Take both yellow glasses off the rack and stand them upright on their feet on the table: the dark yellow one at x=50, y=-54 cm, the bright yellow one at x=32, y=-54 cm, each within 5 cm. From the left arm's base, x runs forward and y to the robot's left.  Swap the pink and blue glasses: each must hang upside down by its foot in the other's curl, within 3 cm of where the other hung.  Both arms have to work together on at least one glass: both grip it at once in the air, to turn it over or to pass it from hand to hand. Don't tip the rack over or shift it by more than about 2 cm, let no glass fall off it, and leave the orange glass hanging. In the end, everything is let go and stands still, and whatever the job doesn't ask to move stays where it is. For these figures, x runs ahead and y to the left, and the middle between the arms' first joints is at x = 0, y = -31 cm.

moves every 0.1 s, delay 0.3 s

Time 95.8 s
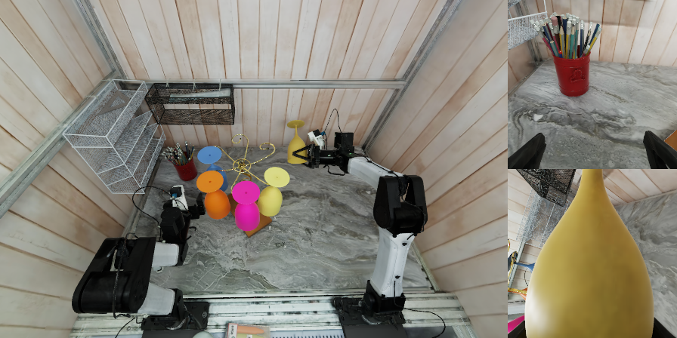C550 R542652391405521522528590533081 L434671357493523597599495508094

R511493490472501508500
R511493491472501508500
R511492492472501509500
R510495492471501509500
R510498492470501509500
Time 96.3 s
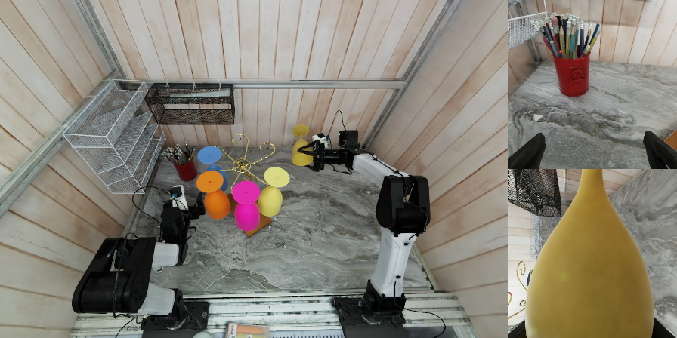C550 R547651391405523522524597501081 L434671357493523597599495508094

R510501492470501509500
R510504492469501510500
R510506492468501510500
R510506492468501511500
R509504492468502511500
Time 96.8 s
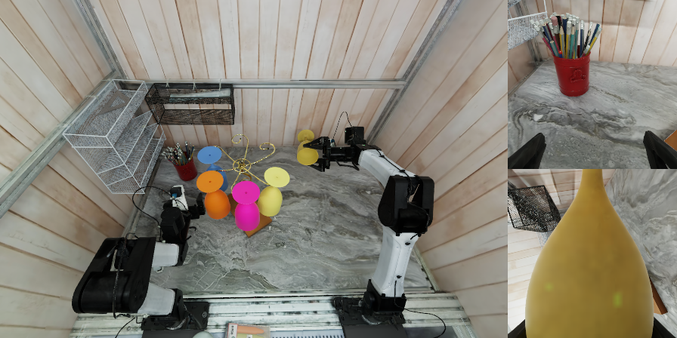C550 R551648391405524521517594470081 L434671357493523597599495508094

R509503492468502511500
R509503492469502511500
R509503494469502512500
R509504492468502512500
R509504493468502513500
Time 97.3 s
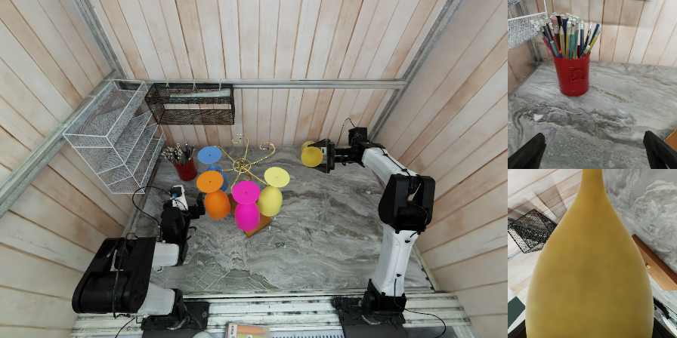C550 R556650390405525520508579439081 L434671357493523597599495508094

R508504492468503513500
R508504492468503513500
R508504492468503513500
R507505493468502513500
R506507493468502514500
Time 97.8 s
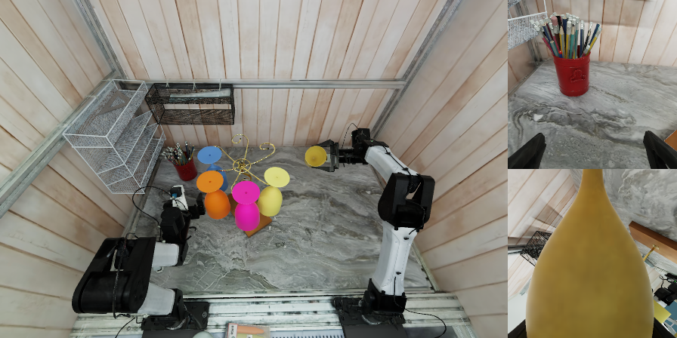C550 R560651390405525519497556417081 L434671357493523597599495508094

R505508493467502514500
R502506492474501513500
R500505493479501512500
R499504493481501511500
R499506493481500511500
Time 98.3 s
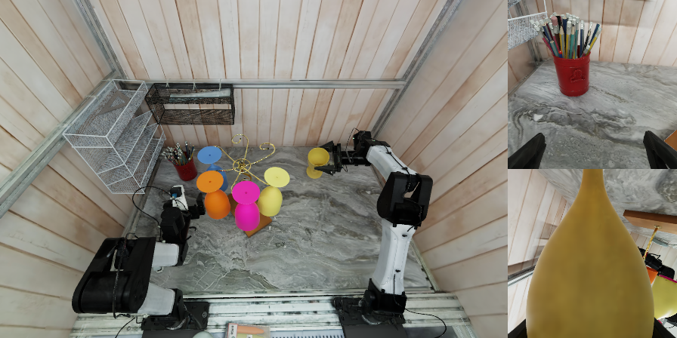C550 R563655390404524517489526404081 L434671357493523597599495508094

R499507493483500511500
R499508494484500511500
R499507494484500510500
R499505494487500510500
R500505494489499509500
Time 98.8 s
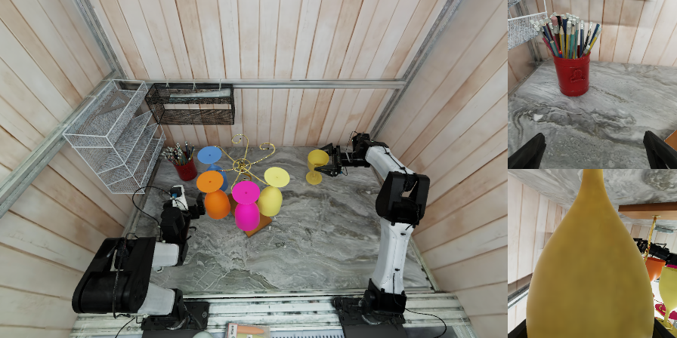C550 R563656390404523516486512402081 L434671357493523597599495508094

R500503494491499509500
R499502494492499509500
R500501494494499508500
R499499494495499508500
R500499494495499508500
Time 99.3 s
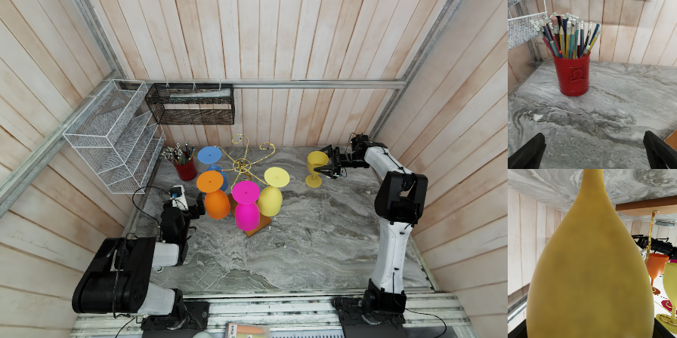C550 R563658390404523516485505401081 L434671357493523597599495508094

R500499494495499508500
R499500494495499508500
R499500494495499508500
R499500494495499508500
R499499494495499508500
R499500494494499508500
R500500494494499508500
R500501494494499507500
R500501495495499507500
R500501496496499506500
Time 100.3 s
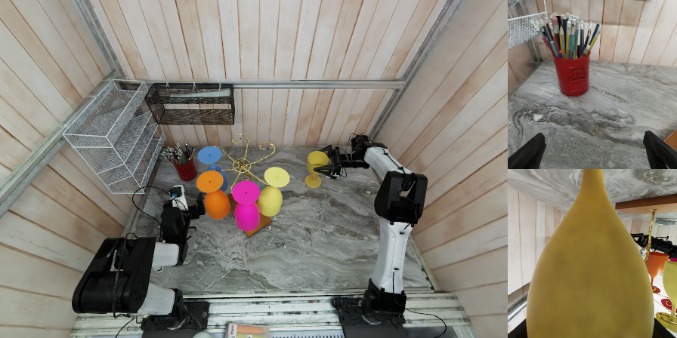C550 R563657390404522515485504401081 L434671357493523597599495508094

R500500496497499506500
R499500496497499506500
R500500497497499506500
R500500497497500506500
R500500497497500506500
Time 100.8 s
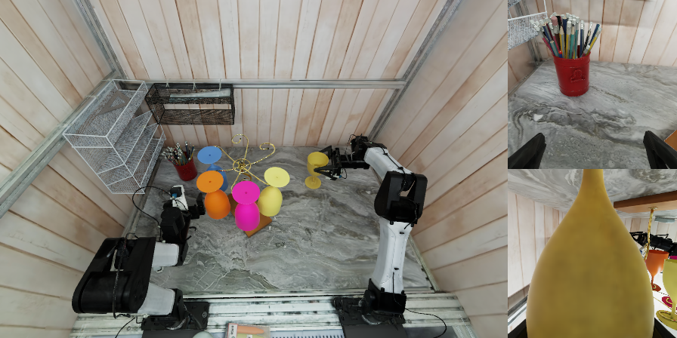C550 R563658389403521515485502401081 L434671357493523597599495508094

R500499497497499506500
R500496497498499505500
R500495497498499505500
R500497497498499505500
R500497497498499505500
R500497497498499505500
